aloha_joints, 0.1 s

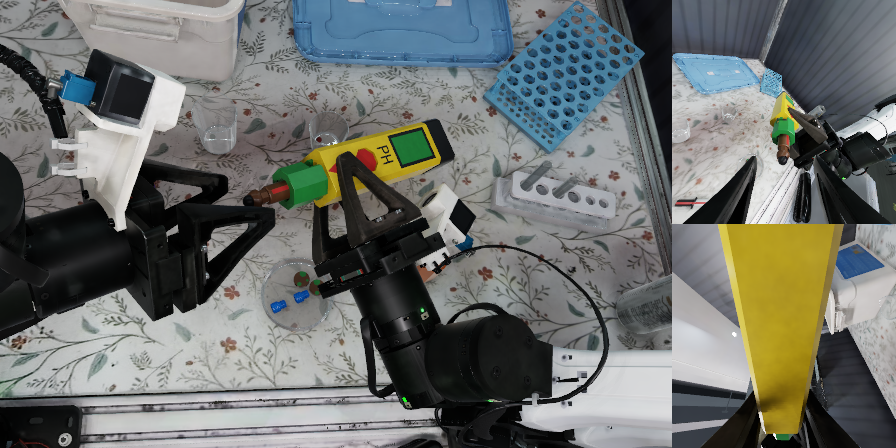R joints 77 70 15 76 50 94, 195 -55 272, 89 40 20, 3 40 -91, 35. L joints -61 50 52 -24 1 -32, 154 27 310, 44 -82 -36, -65 -57 51, 57. Camera -1 3 694, 34 -12 -93, -4 -99 11
[-1.064, 0.881, 0.913, -0.412, 0.016, -0.561, 0.61, 1.344, 1.215, 0.261, 1.324, 0.881, 1.633, 0.37]

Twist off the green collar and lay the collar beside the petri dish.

[-1.059, 0.882, 0.900, -0.393, 0.024, -0.560, 0.61, 1.343, 1.210, 0.259, 1.317, 0.875, 1.632, 0.00]
